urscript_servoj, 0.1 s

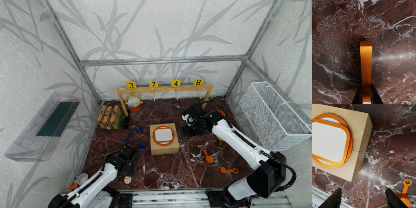R joints 28 91 83 -64 -9 14, 297 -116 178, 18 29 -94, 30 -93 -22, 63. L joints -27 62 28 -49 -3 -21, 148 237 21, 12 -1 -99, -10 -99 0, 11. Camera -54 50 869, 65 1 -76, -2 -100 -3
servoj([0.4913, 1.5948, 1.4571, -1.1170, -0.1629, 0.2374]) # right
rq_move(78) # right
servoj([-0.4660, 1.0854, 0.4923, -0.8593, -0.0519, -0.3700]) # left
rq_move(224) # left

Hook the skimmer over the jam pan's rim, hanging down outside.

rq_move(76) # right
servoj([-0.4586, 1.0420, 0.5381, -0.9486, -0.0507, -0.3617]) # left
rq_move(255) # left
